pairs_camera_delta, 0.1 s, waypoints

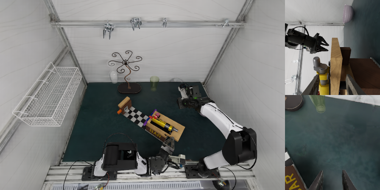R 263 47 890, -19 4 98, 96 -20 19, 31. L 173 270 752, 56 -64 53, 1 64 77, 44. Camera 887, 1 -65 -76

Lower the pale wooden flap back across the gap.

R: position x=+0 y=+0 z=+0 rotation rx=+0.4 ry=-0.2 rz=-0.8 grip=+1 | L: position x=+8 y=-11 z=+15 rotation rx=+0.0 ry=-1.1 rz=+1.2 grip=+1
